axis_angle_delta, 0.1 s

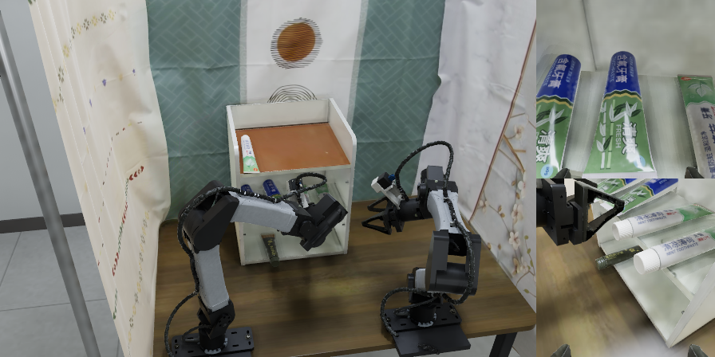R 187 -171 216, 45 80 -41, 87 -49 -1, 71. L 261 35 207, 95 17 -25, 17 -99 -2, 66. Camera -862 248 1061, 83 -12 -55, -15 -99 -1

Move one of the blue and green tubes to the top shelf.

right position: 0.0 0.0 0.0; gripper: 7.0
left position: 2.4 0.5 -0.7; rotation: -0.87 -0.26 -0.41 1.7; gripper: 6.5
